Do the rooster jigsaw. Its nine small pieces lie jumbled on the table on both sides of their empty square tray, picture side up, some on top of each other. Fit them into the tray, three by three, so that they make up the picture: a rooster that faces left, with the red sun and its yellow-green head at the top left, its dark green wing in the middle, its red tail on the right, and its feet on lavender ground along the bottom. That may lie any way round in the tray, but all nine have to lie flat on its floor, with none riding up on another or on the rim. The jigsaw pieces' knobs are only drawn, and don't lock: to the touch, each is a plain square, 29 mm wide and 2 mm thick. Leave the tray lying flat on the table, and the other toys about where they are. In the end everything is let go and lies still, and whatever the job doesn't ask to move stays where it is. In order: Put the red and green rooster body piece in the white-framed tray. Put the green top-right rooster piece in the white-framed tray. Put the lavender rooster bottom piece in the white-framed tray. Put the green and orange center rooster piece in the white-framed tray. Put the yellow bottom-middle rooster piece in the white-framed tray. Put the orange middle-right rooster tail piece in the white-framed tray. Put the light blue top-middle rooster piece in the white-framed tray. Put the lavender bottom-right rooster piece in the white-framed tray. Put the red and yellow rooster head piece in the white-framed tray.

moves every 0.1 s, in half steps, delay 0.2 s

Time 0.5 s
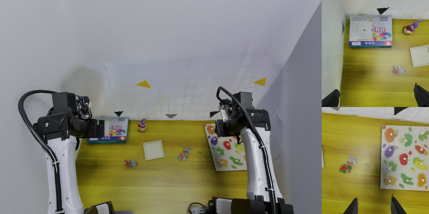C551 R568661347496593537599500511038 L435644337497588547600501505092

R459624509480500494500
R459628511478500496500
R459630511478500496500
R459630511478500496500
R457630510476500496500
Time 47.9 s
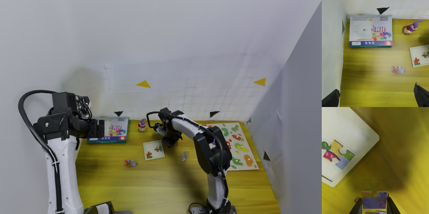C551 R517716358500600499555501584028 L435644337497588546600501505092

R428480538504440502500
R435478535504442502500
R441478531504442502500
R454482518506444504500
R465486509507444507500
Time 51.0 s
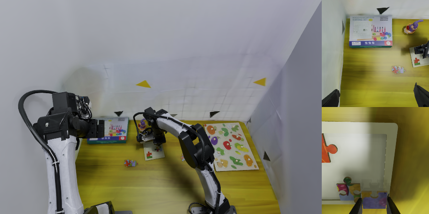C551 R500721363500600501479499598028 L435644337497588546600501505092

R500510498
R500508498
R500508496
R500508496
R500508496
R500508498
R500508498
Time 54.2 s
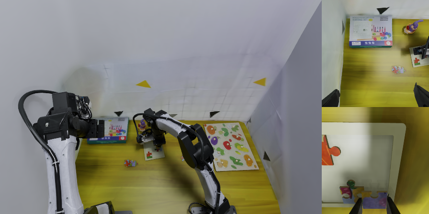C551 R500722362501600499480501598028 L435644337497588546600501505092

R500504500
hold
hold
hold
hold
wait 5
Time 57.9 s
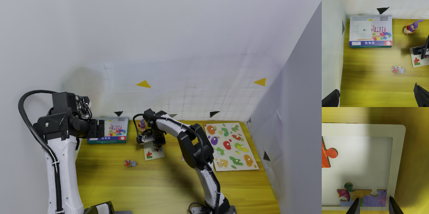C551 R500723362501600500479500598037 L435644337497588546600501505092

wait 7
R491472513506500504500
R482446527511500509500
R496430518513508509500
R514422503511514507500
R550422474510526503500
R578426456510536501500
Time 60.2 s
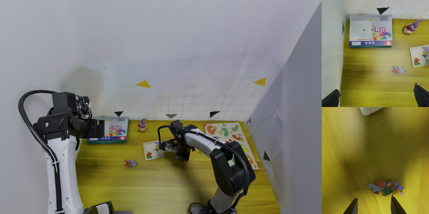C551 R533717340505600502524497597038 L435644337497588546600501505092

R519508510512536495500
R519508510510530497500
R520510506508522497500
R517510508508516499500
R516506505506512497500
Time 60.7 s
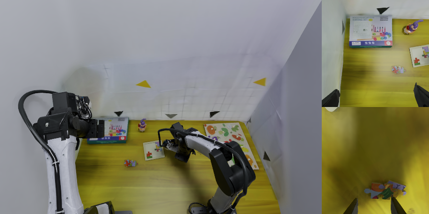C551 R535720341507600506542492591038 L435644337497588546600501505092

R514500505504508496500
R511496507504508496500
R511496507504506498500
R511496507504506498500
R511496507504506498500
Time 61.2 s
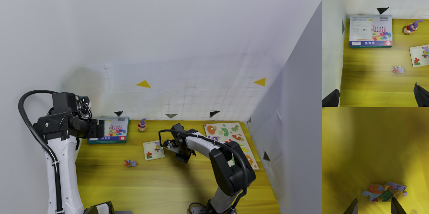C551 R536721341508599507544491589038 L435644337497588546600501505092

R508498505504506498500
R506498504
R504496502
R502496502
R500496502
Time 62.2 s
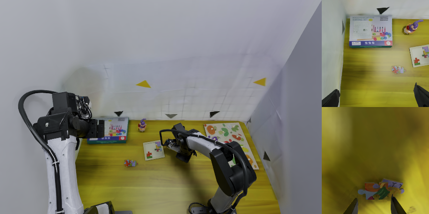C551 R537721342509599508547489587038 L435644337497588546600501505092

R504504502500498500500
R508510505
R510516503498496498500
R508518499498494498500
R504518496496494498500
R504516494494494497500
R504514494494496497500
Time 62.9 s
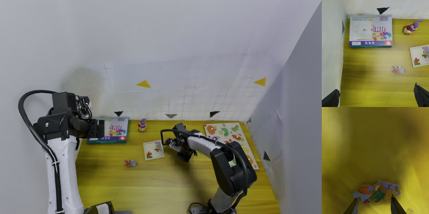C551 R538722343508599510548487587038 L435644337497588546600501505092

R503514494494496497500
R503514494494496497500
R503514494494496497500
R503514494494496497500
R502510496
R500506498
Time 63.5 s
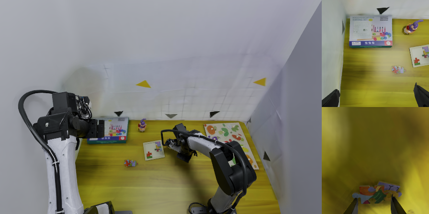C551 R538723343509599509547488587038 L435644337497588546600501505092

hold
hold
hold
R500502498500500500486
R500502498500500500486
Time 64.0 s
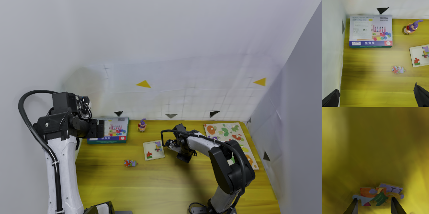C551 R539723343509599508546488588038 L435644337497588546600501505092

R500500498500500500493
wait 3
R500500498500500500506
hold
R493480515506500503500
R485458533514500505500
R467452537512492505500
R448446544510486505500
R420446547506476504500
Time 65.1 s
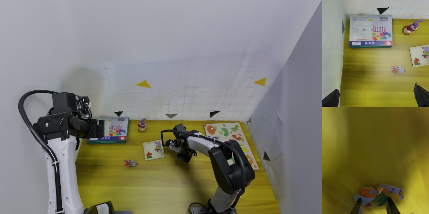C551 R538723343509599509546488588028 L435644337497588546600501505092

R398452543500468504500
R382462542498464504500
R374466541497462506500
R368474541496462506500
R366482539494462505500
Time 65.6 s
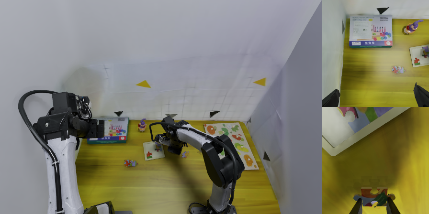C551 R523716351508599509531489595028 L435644337497588546600501505092

R381490534492462505500
R395494527492460505500
R429496514493460507500
R453500504495458510500
R470500495495460510500
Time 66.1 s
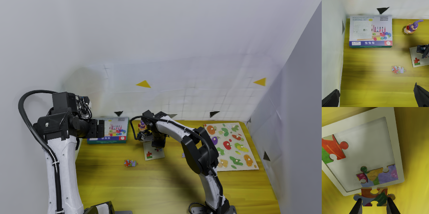C551 R502716357507600503507496600028 L435644337497588546600501505092

R472502496495462510500
R474508494495468510500
R479512490495472508500
R483516487496480506500
R485518485496488504500
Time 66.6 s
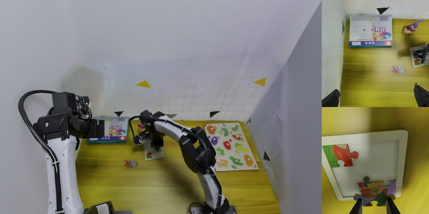C551 R499717357503600502486499599028 L435644337497588546600501505092

R485512487498492504500
R485506489498494504500
R485502491498496504500
R485500493
R485500493
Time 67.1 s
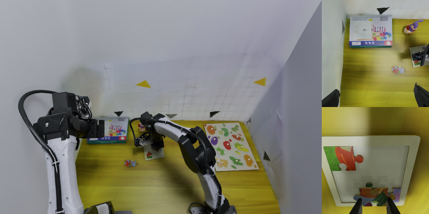C551 R499720356502600501481499598028 L435644337497588546600501505092

R485500491
R487498493
R490498495
R496498500
hold
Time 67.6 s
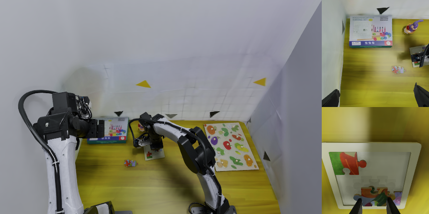C551 R497720355501600501480500598028 L435644337497588546600501505092

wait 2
R496504500
R492512495
R493516493
R497520490
R503518490
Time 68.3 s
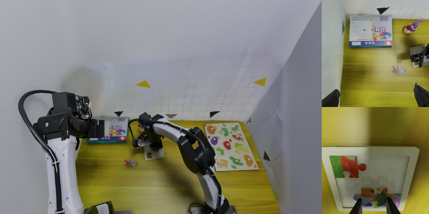C551 R495720355500600501479499598028 L435644337497588546600501505092

R505516492
R504512494
R504510494
R504508494
R504508494
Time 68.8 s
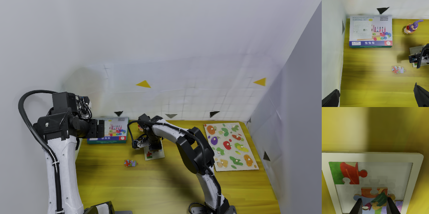C551 R495721354500600501478499598028 L435644337497588546600501505092

R504506496
R502504498
hold
hold
hold
hold
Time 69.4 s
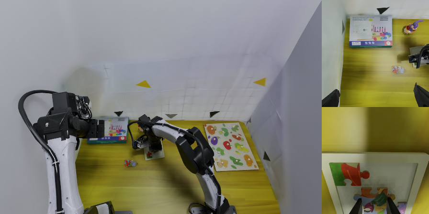C551 R495722354500600500479500598028 L435644337497588546600501505092

R502500500500500500514
R502500500500500500510
hold
hold
hold
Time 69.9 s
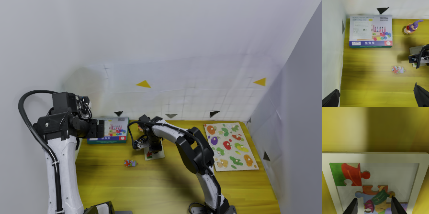C551 R496723353501600500479500598039 L435644337497588546600501505092

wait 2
R489474513506500504500
R480448524511500509500
R467444531507500507472
R455444538504500502472
R465470533502500502487
R482502521500500500500
R499512510498500498500
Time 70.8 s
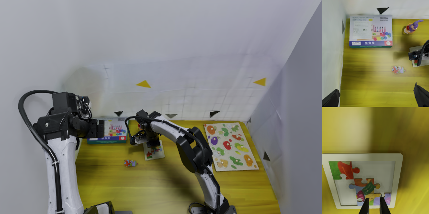C551 R491716357499600502479498598011 L435644337497588546600501505092

R499506512498500498500
R501502516
R500502518
R501502516
R503502516
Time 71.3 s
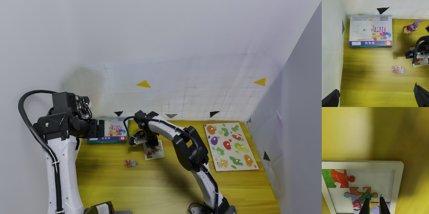C551 R491720358501600499479501598011 L435644337497588546600501505092

R503500516
R505500514
R505500514
R505498514
R505498514
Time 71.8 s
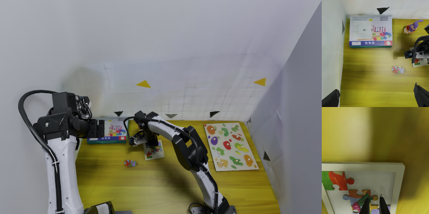C551 R491721358501600499479501598011 L435644337497588546600501505092

R505498514
R503496512
R499496510
R495494508
R496494506
R498496504
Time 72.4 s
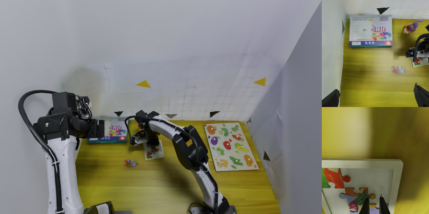C551 R492721359502600499479501598011 L435644337497588546600501505092

hold
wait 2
R504506502
R508514505
R510518505
R512524499
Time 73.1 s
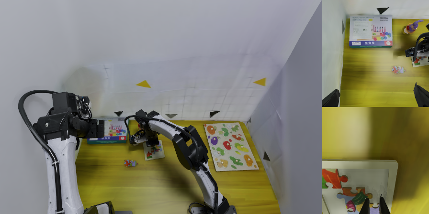C551 R491721360500600500479500598011 L435644337497588546600501505092

R513524493
R511522489
R511518487
R513516485
R513516485
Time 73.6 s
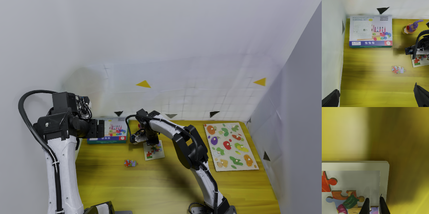C551 R491722362499600502479498598011 L435644337497588546600501505092

R513516485
R511512489
R507508493
R504504494500500500504
R504504494
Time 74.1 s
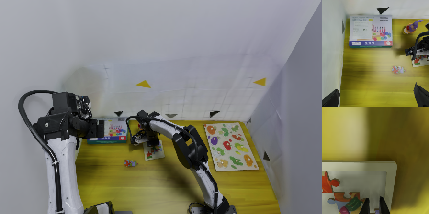C551 R492724361500600500479500598011 L435644337497588546600501505092

R504504494
R505504492
R505504492
R505504492
R505504492496500498505
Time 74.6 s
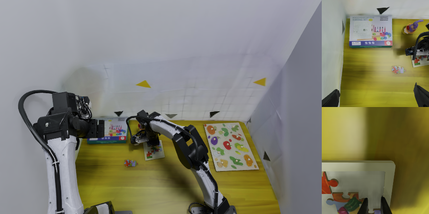C551 R492724361499600502479498598014 L435644337497588546600501505092

R505504492496500498505
R502504496
R502504498
R502504498
R502504498
R500504498500500500506
R500504498500500500506
R502504498
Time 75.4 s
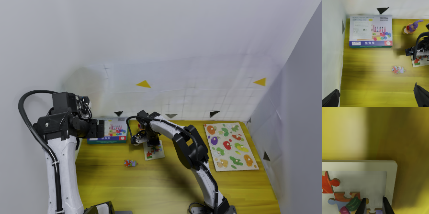C551 R492724361500600501479499598019 L435644337497588546600501505092

R502504500
R502504500
R502504500
R502504500
R502504500
R502504500
R502504500
R502504500
R502504500
R502504500
R502504500
R502504500
R502504500
R502504500
R502504500
R502504500
R502504500
R502504500
R502502500500500498492
R502500500500500498492
R491472513506500503495
R482446525511500509500
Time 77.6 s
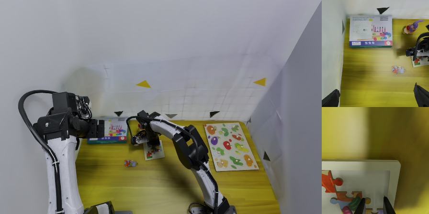C551 R492724360500600500479500598018 L435644337497588546600501505092

R480448528513500509500
R477450530513500509500
R480452526513500509500
R482456525511500509500
R498444518511496507529
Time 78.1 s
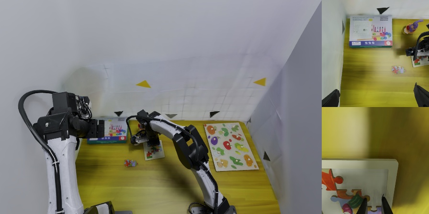C551 R492723361500600500479500598015 L435644337497588546600501505092

R515430511511492507529
R546424498511486507513
R572420484510480505500
R589432473508476505500
R593446472508474503500
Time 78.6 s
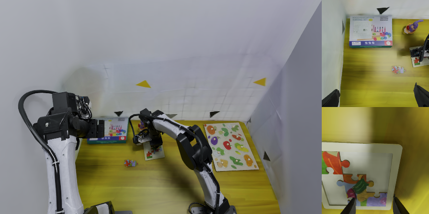C551 R498718359500600500476500597043 L435644337497588546600501505092

R593464468508472503500
R593472468508470505500
R593484466506468503500
R593490466504468502500
R579500471502468502500
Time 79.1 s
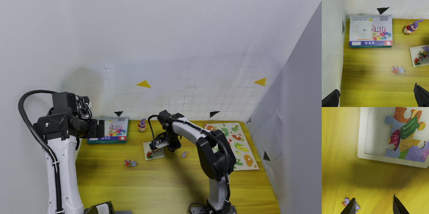C551 R520714351501600499463501593043 L435644337497588546600501505092

R566506478502468502500
R537508491504468504500
R516508499506468504500
R501502506508470505500
R499500506506472504500
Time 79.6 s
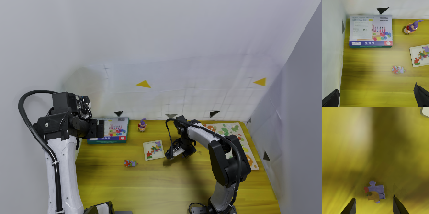C551 R535719345503600496449505586043 L435644337497588546600501505092

R501502506506478504500
R503504506506482504500
R504506504506490504500
R502504504504494504500
R500500502
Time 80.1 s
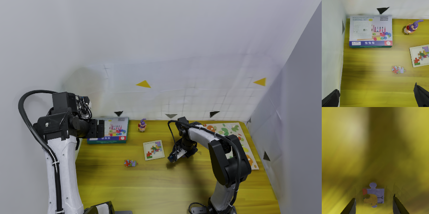C551 R537721346502600499437502578043 L435644337497588546600501505092

R498496502
R496496502
R496496502
R496496504
R496494502
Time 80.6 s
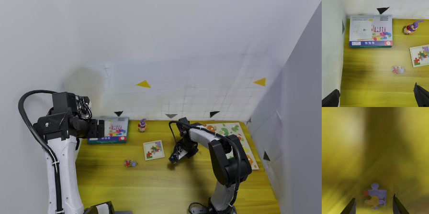C551 R537722346502600499436502577043 L435644337497588546600501505092

R494494501
R496494502
R496494502
R498494502
R498494502
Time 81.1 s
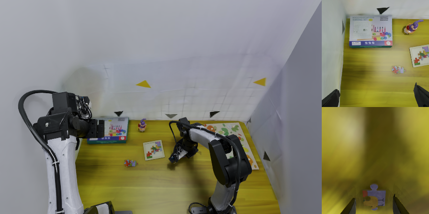C551 R537722346501600499436501577043 L435644337497588546600501505092

R498494502
R500494502
hold
hold
hold
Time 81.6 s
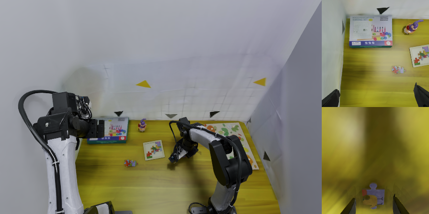C551 R537722346500600500436500576043 L435644337497588546600501505092

hold
R504508502
R508514503
R510518501
R508520499
R504518496
R504516496
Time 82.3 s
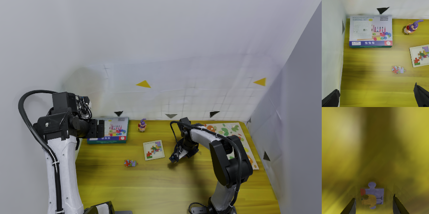C551 R537723347499600502436498577043 L435644337497588546600501505092

R504516494
R504516494
R503514494
R503514494
R502514496
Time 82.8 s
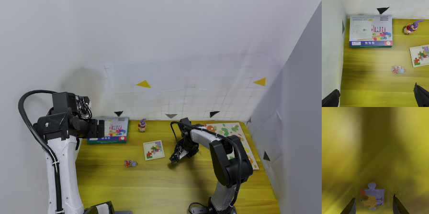C551 R538723347499600502436498576043 L435644337497589546600501505092

R502510496
R502506498
R502504498
R502504498
R502504498
R502504498
R502504498
R500504498
R500504498
R502504498
R502504498
R502504498
R502504498500498498480
R502504498500498498480
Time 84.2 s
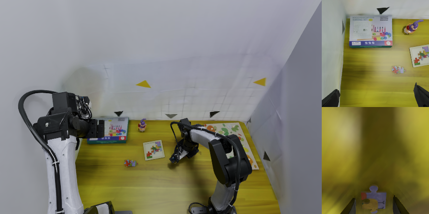C551 R538724347500600501436499576043 L435644337497589546600501505092

R500504500500498500491
R498504500
R498504500
R498504500
R498504500500500500506
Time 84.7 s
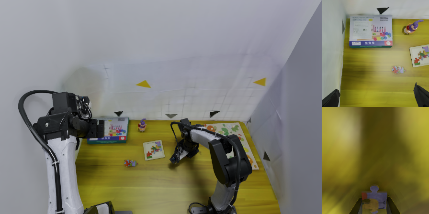C551 R538724347500600500435500576028 L435644337497589546600501505092

R498504500
R492484519506500503500
R487462537514500505500
R466456541512506505500
R450452544510510505500
R418450543506518503500
R394454537502524502500
R376458544502532502500
R372460545502536502500
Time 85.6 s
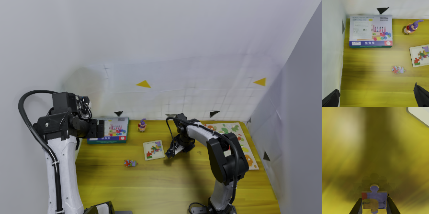C551 R530719353499600504437496578028 L435644337497589546600501505092

R370470545502538500500
R370478545500538498500
R386484540500540498500
R403488536500540498500
R440492521502538498500
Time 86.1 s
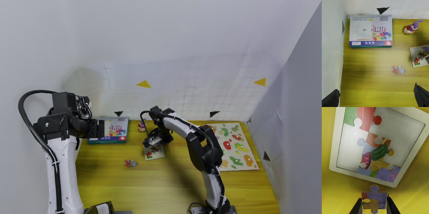C551 R504716361500600500450500587028 L435644337497589546600501505092

R465494509506538501500
R482496498504534500500
R486498495504530498500
R487504493504524498500
R489508489502520498500
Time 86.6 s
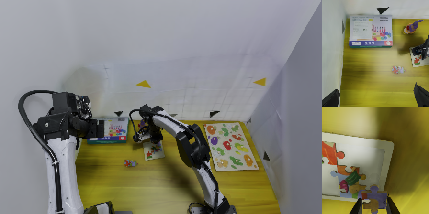C551 R496717364500600498468502595028 L435644337497589546600501505092

R493510485502514498500
R493508487502510498500
R495500488502506498500
R493492493
R493488493
